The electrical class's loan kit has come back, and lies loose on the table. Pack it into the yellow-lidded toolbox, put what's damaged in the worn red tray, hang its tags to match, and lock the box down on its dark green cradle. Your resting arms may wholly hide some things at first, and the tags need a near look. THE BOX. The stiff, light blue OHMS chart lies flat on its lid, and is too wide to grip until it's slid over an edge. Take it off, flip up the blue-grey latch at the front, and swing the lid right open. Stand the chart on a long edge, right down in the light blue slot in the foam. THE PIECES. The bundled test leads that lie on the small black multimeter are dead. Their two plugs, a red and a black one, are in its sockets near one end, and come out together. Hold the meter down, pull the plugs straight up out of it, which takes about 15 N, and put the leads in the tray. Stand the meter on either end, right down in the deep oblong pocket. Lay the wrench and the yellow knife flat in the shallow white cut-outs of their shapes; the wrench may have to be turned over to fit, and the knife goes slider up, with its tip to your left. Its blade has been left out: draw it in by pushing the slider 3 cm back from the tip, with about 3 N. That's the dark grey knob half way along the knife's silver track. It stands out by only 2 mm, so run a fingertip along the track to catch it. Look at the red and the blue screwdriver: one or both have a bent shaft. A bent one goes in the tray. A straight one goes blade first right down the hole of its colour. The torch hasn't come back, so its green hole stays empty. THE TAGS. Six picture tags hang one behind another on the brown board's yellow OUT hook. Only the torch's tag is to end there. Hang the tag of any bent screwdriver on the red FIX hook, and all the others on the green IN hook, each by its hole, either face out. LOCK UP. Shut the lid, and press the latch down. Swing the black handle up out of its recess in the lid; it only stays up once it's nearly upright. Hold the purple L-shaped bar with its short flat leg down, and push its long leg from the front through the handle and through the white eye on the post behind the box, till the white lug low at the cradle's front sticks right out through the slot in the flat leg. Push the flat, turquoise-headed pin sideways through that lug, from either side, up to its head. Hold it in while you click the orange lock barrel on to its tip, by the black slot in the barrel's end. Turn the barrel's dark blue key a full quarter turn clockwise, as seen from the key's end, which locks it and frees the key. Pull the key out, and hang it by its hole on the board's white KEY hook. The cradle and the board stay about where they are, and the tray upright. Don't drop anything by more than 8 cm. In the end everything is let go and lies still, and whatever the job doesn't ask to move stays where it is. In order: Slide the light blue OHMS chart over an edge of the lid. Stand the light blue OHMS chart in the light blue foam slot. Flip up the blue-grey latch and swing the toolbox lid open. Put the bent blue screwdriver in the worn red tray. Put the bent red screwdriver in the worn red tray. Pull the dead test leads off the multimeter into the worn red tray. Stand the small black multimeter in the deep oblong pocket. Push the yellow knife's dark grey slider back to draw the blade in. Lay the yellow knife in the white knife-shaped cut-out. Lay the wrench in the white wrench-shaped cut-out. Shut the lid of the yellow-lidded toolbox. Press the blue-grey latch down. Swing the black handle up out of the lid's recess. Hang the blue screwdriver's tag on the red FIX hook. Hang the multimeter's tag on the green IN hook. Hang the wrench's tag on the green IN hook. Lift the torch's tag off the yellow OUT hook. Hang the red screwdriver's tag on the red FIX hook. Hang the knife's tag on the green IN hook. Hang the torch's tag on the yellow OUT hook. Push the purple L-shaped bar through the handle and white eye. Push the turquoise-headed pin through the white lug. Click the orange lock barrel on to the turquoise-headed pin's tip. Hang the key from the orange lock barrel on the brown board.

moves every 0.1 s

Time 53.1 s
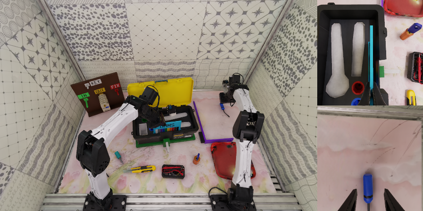C551 R608711422508589544600491500042 L504679355555583505511499401004

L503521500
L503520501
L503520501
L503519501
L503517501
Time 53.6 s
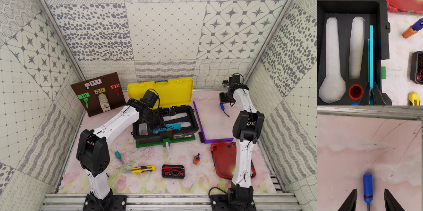C551 R608711422508589544600491500042 L504685355555583505511499401004

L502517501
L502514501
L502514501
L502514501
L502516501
